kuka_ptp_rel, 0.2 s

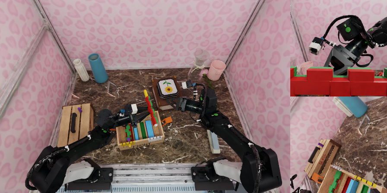R joints 15 69 41 8 -46 33, 302 -100 243, 45 86 -22, 51 -45 -73, 63. L joints -36 69 28 53 40 4, 216 13 299, 23 -96 17, -94 -26 -21, 19. Camera -136 20 940, 55 1 -83, -1 -100 -2

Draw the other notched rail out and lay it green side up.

R: PTP_REL {A1 1.46, A2 -1.17, A3 -3.92, A4 8.84, A5 -1.54, A6 9.70}
R: GRIP(64.5)
L: PTP_REL {A1 0.06, A2 0.08, A3 0.56, A4 -0.44, A5 0.29, A6 0.22}
L: GRIP(0.0)
